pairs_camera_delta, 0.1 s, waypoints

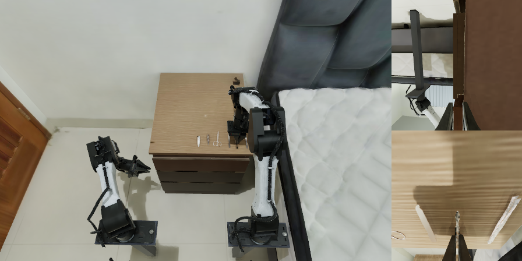R 181 46 1023, -1 73 68, 100 3 -2, 4. L -244 201 1193, 95 26 18, 12 -82 56, 12. Camera 1374, 0 -56 -83

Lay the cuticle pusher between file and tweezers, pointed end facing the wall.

R: position x=+5 y=-18 z=-14 rotation rx=+4.1 ry=-0.2 rz=-1.8 grip=-4 | L: position x=+4 y=+0 z=-14 rotation rx=-4.9 ry=+1.8 rz=-1.1 grip=-1
